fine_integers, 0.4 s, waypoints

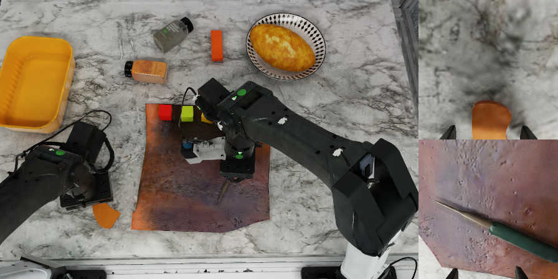R 235 -69 73, -17 1 -98, 98 -9 -17, 43. L 193 243 13, 1 0 -100, 20 -98 1, 51. Camera 4 3 863, 36 -2 -93, -1 -100 2
23466,-6860,7284,-22174,-20330,1804,4307,19269,24303,1323,31206,3075,151,5117

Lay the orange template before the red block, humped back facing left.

25494,-5696,7953,-27832,-11187,1904,4376,19123,24352,1129,31210,3065,40,4972
